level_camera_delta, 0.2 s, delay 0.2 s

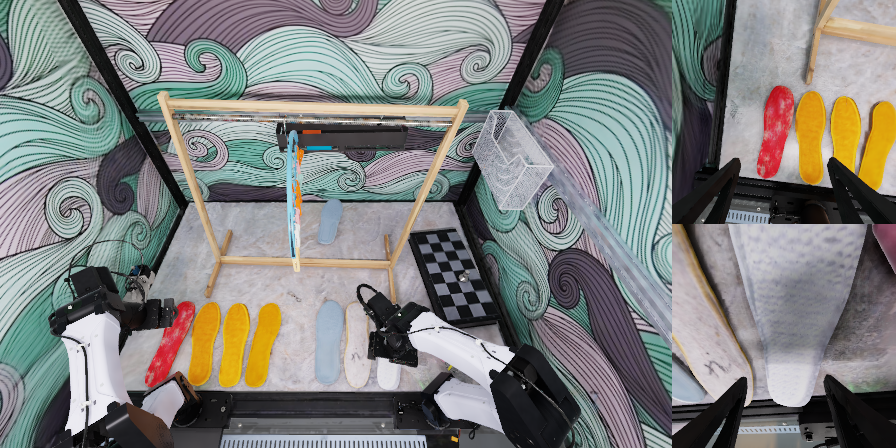R 140 841 251, -3 100 2, 99 3 -16, 76. L -459 714 312, -5 91 40, 99 0 13, 89. Camera 877, 0 76 65, 100 1 0

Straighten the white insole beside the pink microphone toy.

R505504495497500498501 L499499501500500500501
